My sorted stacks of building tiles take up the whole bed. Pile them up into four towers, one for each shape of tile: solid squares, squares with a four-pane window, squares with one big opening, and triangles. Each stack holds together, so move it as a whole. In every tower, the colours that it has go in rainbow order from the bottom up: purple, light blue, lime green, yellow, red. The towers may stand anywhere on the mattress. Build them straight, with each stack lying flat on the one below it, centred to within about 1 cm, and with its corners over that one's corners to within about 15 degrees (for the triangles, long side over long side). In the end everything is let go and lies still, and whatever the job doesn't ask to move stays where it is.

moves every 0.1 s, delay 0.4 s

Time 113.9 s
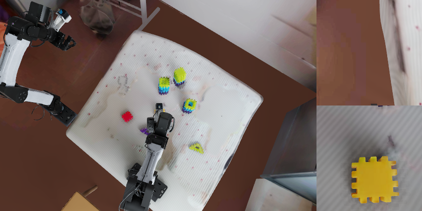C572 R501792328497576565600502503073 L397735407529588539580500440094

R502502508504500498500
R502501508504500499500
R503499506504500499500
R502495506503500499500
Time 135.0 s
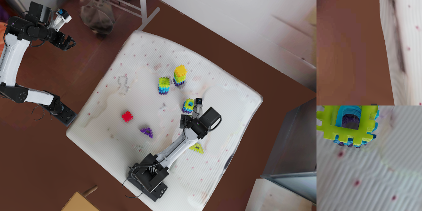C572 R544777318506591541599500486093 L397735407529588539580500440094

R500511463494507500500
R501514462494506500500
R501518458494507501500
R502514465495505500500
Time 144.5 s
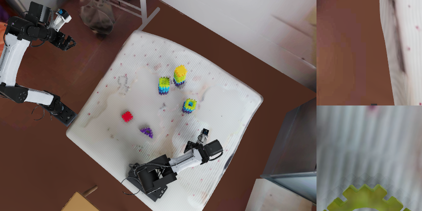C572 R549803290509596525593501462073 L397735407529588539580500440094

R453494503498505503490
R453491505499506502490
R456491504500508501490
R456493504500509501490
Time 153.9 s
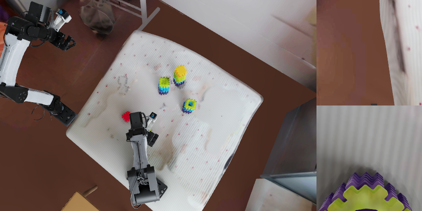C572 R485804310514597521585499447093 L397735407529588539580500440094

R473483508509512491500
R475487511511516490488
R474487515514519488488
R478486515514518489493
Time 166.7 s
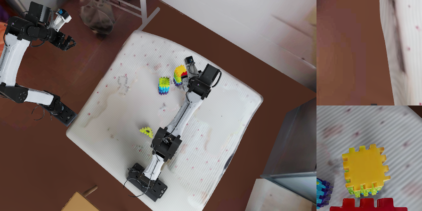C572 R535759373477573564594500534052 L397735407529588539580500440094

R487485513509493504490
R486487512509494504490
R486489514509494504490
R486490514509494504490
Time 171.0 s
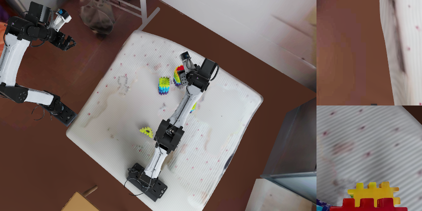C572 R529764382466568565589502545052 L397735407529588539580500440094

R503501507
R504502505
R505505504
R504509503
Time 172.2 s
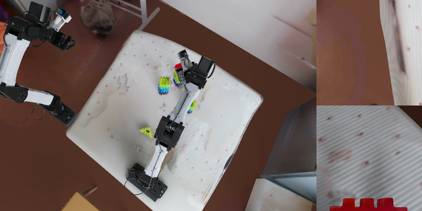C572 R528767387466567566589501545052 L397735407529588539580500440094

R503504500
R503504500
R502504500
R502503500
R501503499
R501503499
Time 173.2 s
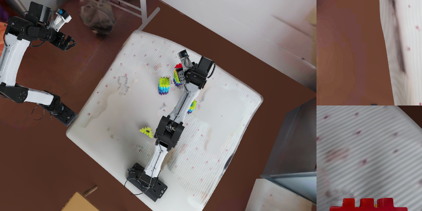C572 R529768387467567566590501544052 L397735407529588539580500440094

R501504499
R501504499500500500531
R501503499500500500531
R501501499500500500522
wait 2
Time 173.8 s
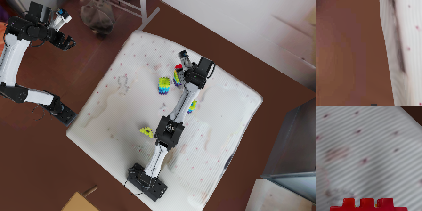C572 R529769387467568566590501544055 L397735407529588539580500440094

hold
R501490498
R501480497501500500500
R503459494503500499500
R505444490505500499500
R508437482507499498500
R510438474508499498500
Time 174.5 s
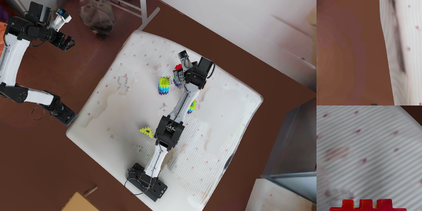C572 R529768387467567566590501544081 L397735407529588539580500440094

R510450471506499499500
R507453472507499499500
R500458480507498498500
R495465486506497498500
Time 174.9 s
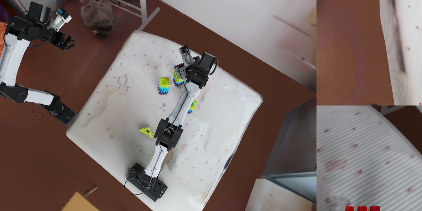C572 R531755386468564570590497544081 L397735407529588539580500440094

R494473490505498499500
R496478492504498499500
R496479492504498499500
R496479492504498499500
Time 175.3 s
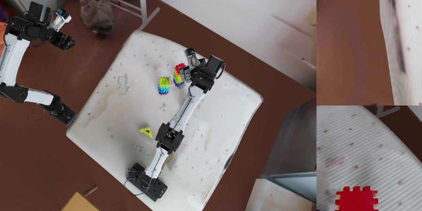C572 R534748381469563572590495543081 L397735407529588539580500440094

R497479492504499499500
R497479492504499499500
R497479492504499499500
R497479492504499499500
R497479492504499499500
R497481493503499499500
R498487495
R500496497
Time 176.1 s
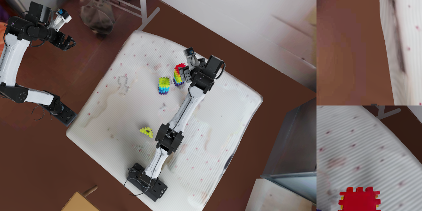C572 R533748381469562572590495543081 L397735407529588539580500440094

hold
hold
R502499501
hold
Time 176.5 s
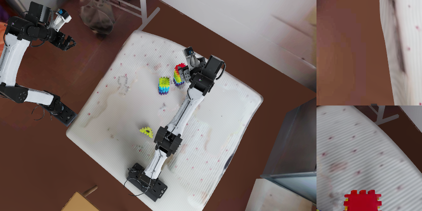C572 R532743379469560573590493544081 L397735407529588539580500440094

R502499501
R502501501
R502501501
R502501501
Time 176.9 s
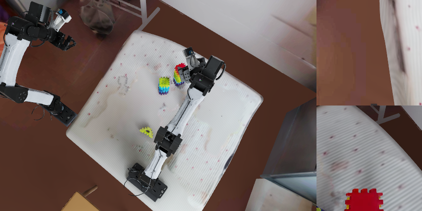C572 R532743379469561573589493544081 L397735407529588539580500440094

R502501501
R502501501
R502501501
R501501502
R501502502
R501503502
R501504502
R501504502
R500504502
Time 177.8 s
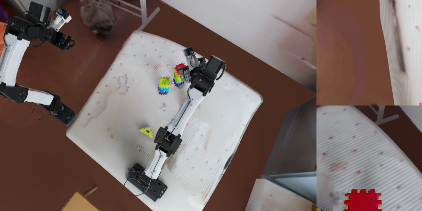C572 R533742379469560574589493544081 L397735407529588539580500440094

R501504502
R501504502
R501504502
R501505502
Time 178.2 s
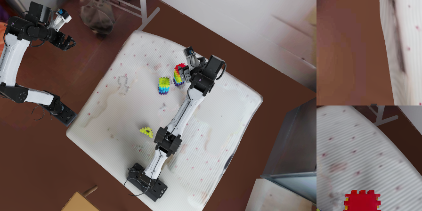C572 R533741379469560574589492544081 L397735407529588539580500440094

done
